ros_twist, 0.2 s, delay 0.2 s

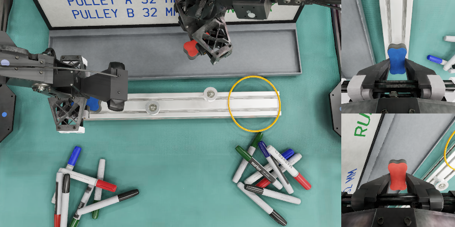R 151 -62 80, -1 -1 -100, -85 -53 1, 30. L 17 199 68, 0 0 -100, -100 -1 0, 28. Camera -130 1 681, 20 0 -98, 0 -100 -1

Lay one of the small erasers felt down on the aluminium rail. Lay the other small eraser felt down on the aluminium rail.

right_twist: {linear: {x: 0.000, y: 0.000, z: 0.000}, angular: {x: 0.00, y: 0.00, z: 0.00}}
right_gripper: {position: 0.000}
left_twist: {linear: {x: 0.000, y: 0.000, z: -0.015}, angular: {x: 0.00, y: 0.00, z: 0.00}}
left_gripper: {position: 0.000}
